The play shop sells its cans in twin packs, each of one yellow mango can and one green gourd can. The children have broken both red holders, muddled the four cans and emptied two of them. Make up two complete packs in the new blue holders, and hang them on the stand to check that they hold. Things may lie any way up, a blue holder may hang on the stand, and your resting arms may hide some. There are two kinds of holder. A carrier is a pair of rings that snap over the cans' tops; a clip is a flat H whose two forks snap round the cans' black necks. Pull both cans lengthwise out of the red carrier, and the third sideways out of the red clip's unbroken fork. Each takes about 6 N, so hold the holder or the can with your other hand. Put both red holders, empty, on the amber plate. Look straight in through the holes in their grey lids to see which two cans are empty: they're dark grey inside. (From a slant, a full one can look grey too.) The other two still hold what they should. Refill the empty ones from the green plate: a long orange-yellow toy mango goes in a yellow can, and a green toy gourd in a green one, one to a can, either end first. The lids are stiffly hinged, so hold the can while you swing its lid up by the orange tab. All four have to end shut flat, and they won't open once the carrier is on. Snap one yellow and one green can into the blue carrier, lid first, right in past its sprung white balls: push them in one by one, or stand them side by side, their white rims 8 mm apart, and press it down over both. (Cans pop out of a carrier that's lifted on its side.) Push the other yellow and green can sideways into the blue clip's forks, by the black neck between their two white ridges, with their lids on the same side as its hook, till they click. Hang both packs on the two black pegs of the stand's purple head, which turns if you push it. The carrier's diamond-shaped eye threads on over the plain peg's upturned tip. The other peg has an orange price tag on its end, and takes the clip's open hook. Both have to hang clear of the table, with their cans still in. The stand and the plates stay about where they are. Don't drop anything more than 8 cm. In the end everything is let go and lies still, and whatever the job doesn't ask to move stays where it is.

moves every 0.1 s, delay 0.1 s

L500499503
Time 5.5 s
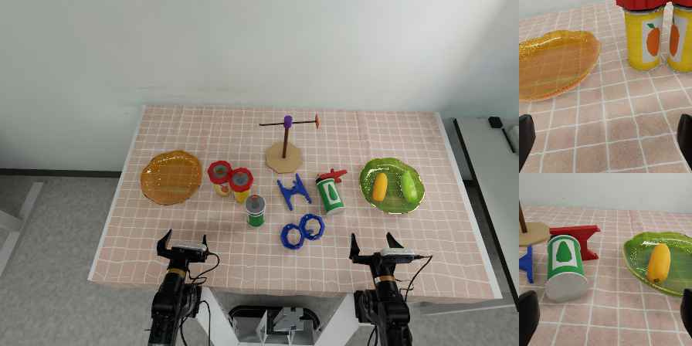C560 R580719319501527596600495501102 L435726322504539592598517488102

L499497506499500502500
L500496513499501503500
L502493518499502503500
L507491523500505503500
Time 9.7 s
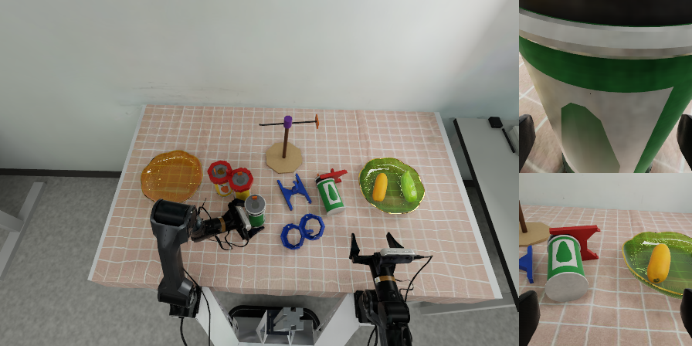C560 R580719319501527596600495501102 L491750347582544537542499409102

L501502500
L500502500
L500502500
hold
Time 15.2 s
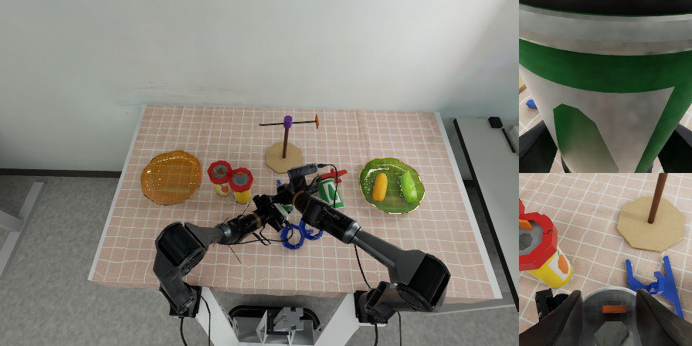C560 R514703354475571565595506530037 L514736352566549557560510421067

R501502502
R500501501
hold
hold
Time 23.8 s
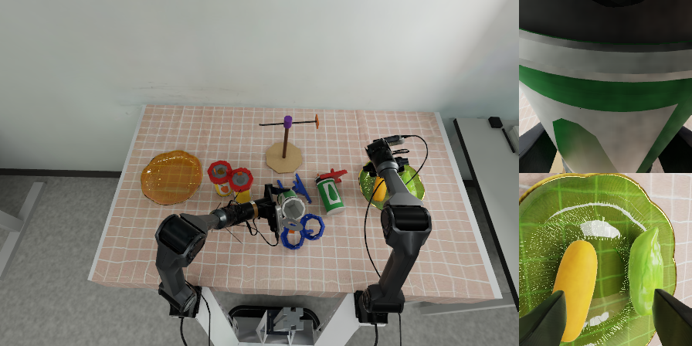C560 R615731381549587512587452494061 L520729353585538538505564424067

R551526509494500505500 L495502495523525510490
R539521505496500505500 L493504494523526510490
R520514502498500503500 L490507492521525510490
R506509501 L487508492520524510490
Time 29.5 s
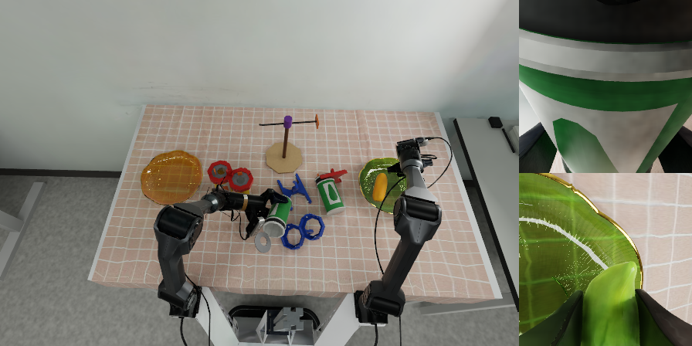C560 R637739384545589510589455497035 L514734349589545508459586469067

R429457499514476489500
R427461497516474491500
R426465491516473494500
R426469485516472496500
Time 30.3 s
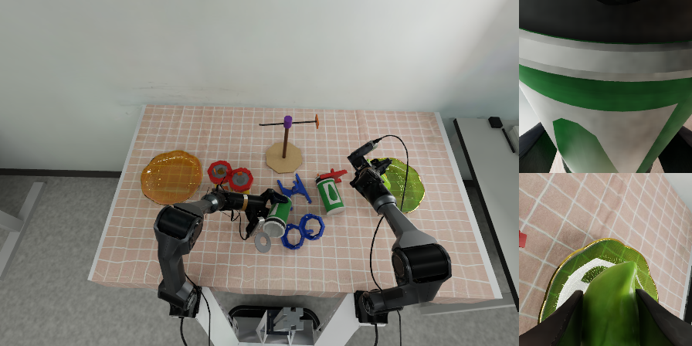C560 R588716376535570562571437531035 L514734349589545508459586469067

R427492462510467504500
R425492463509466505500
R423488465509464505500
R423485466508464505500
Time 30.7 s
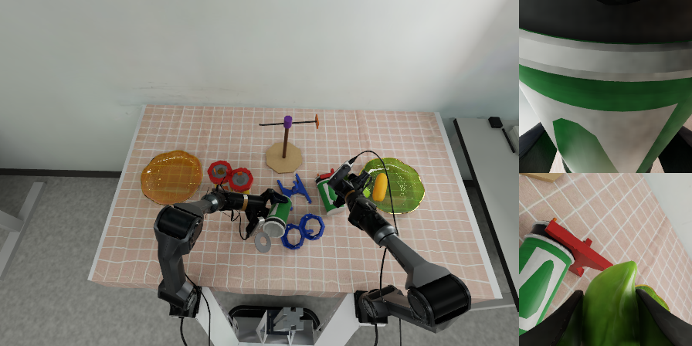C560 R564714364506563577558435549035 L514734349589545508459586469067

R424482463508463505500
R426481459508463505500
R431482452508463505500
R435482446508464506500
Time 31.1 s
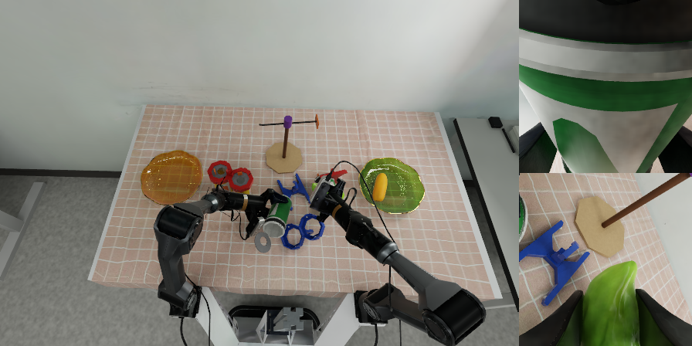C560 R539709353470556577537432563035 L514734349589545508459586469067

R441482439508464506500
R445482434507464506500
R452482427506464506500
R457483422506463506500
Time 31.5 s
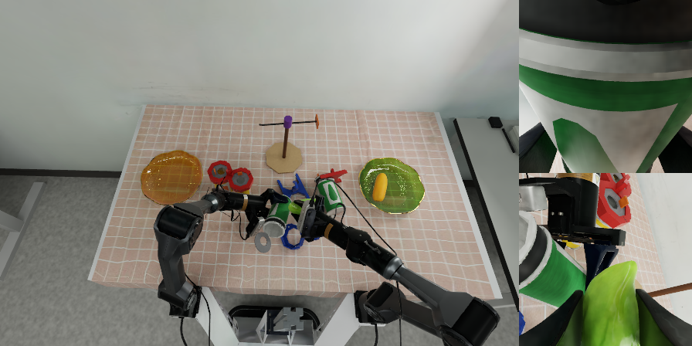C560 R521704337442547566518428568035 L514734349589545508459586469067

R463488419505463505500
R468493419506463505500
R469508436507465503500
R468520453509467501500
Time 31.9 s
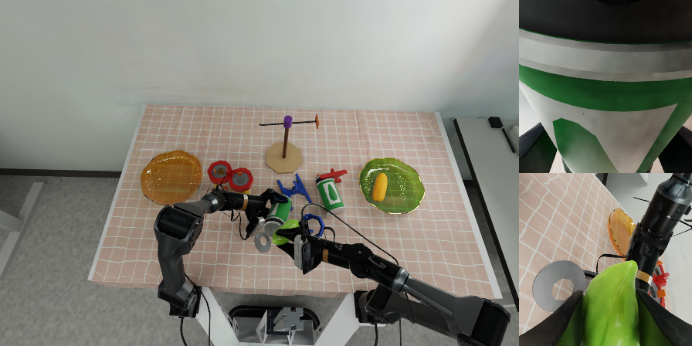C560 R506701309415540534490423563035 L514734349589545508459586469067

R471521473508474501500
R476520486507481502500
R486510495504490503500
R493503499502496503500
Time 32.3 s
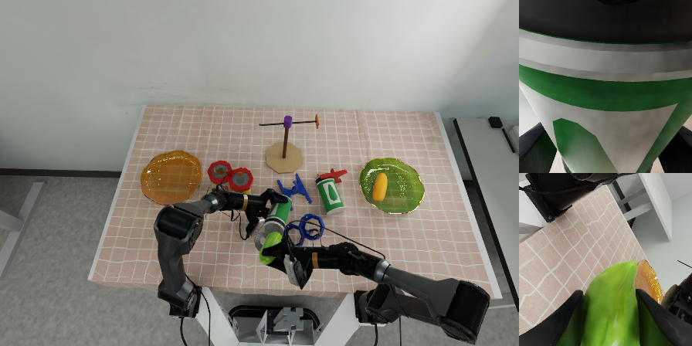C560 R497709299408539511472419551035 L514734349589545508459586469067

R497499501
R498499501
hold
hold
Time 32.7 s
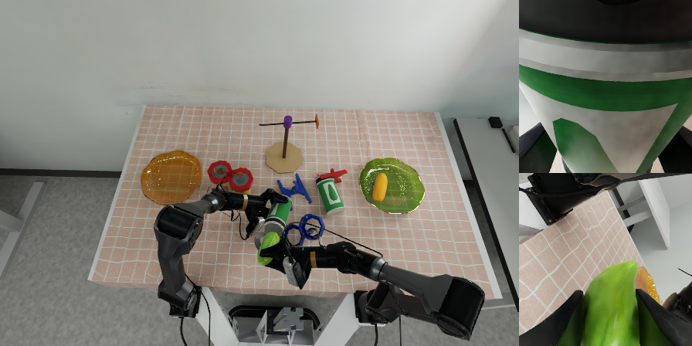C560 R496709299408537510472417549035 L514734349589545508459586469067

hold
hold
hold
hold
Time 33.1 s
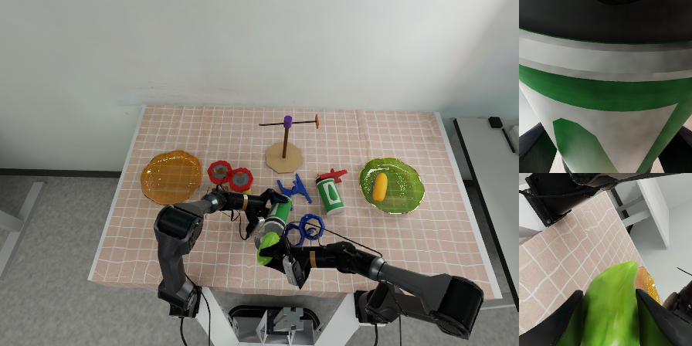C560 R495709299407537510473418550035 L514734349589545508459586469067

R502503504500498501500
R504505508500496501500
R505507511500496501500
R505508511501496500500
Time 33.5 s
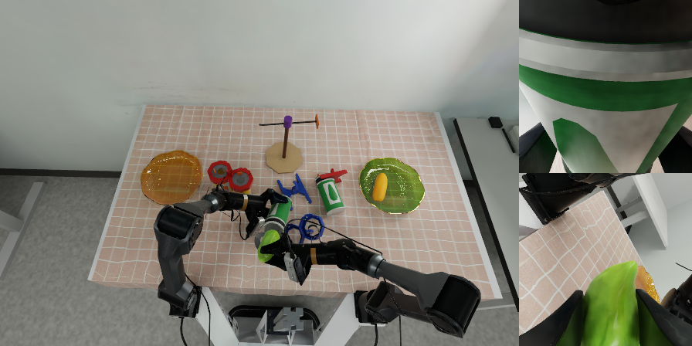C560 R496709301407535509474418551035 L514734349589545508459586469067

R504508512
R504508513
R503507514
R503506514
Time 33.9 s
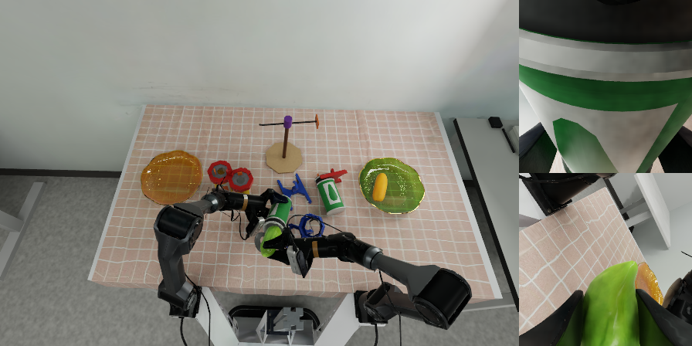C560 R498713306407535507473418551035 L514734349589545508459586469067

R503507518
R504508521
R505509523
R505510523
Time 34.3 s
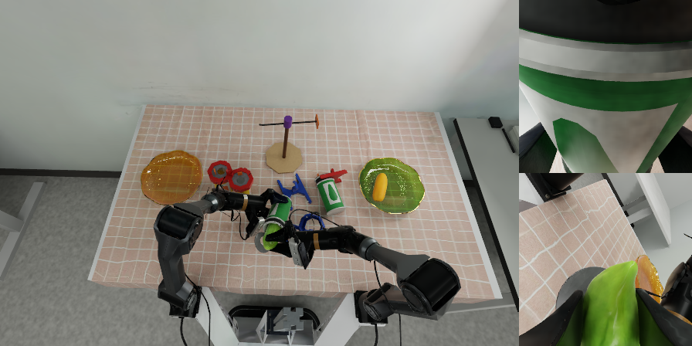C560 R500716313407536507473419551035 L514734349589545508459586469067

R503506515
R501501506
hold
R499498499
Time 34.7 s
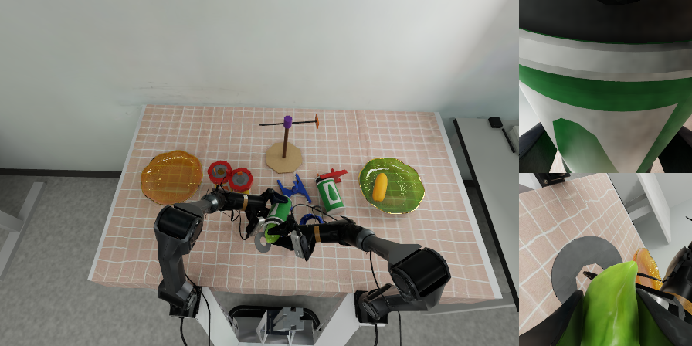C560 R502719318407535507473418550035 L514734349589545508459586469067

R499498500
R499498500
hold
hold
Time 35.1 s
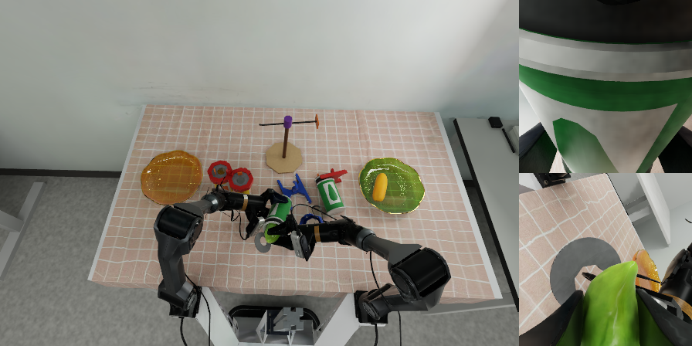C560 R501718318407535506472418549035 L514734349589545508459586469067

hold
hold
R500500500500500500522
R500500500500500500522
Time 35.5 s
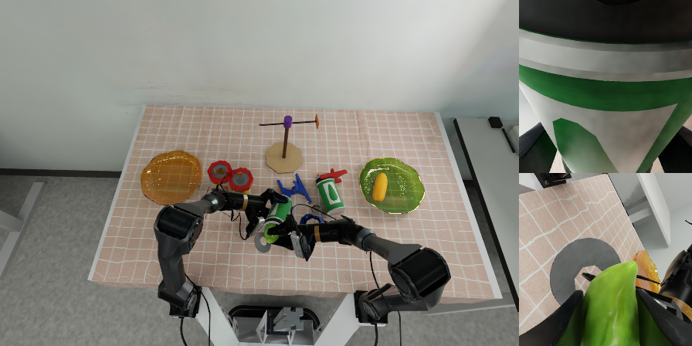C560 R501718318407535506472417549039 L514734349589545508459586469067

R500500500500500500513
hold
hold
hold
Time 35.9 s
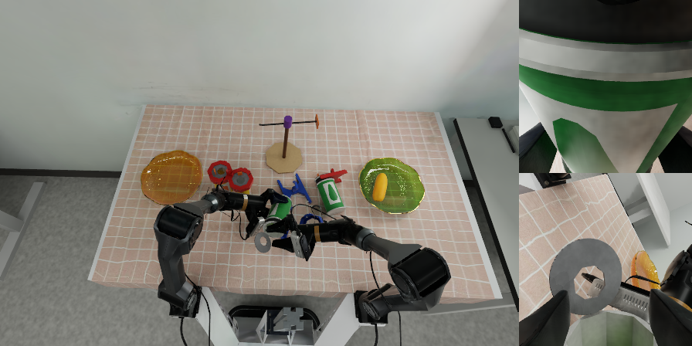C560 R501718318407535506472417549056 L514734349589545508459586469067

hold
hold
hold
R511495496
R523489492
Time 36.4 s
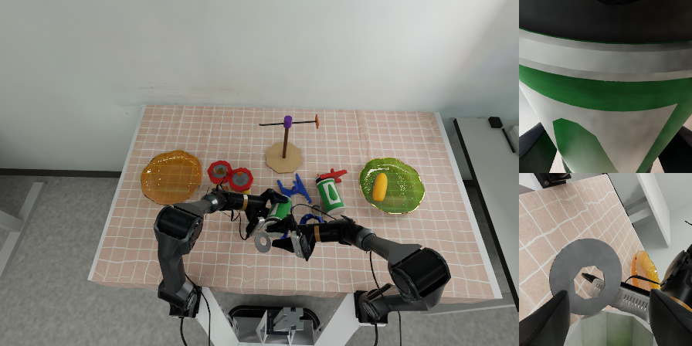C560 R501718318407535506472417549056 L514734349589545508459586469067

R525484492496506498500
R522483492492512496500
R512483499487521495500
R505485508484529496500
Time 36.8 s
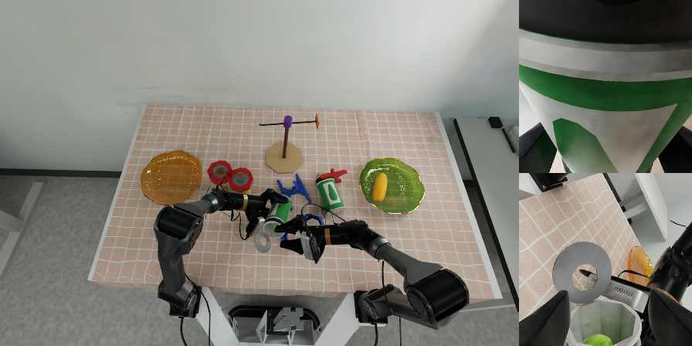C560 R508712316408536511475419553056 L514734349589545508459586469067

R503484510481532499500
R505481511479534504500
R509478511478534508500
R512477510478533510500
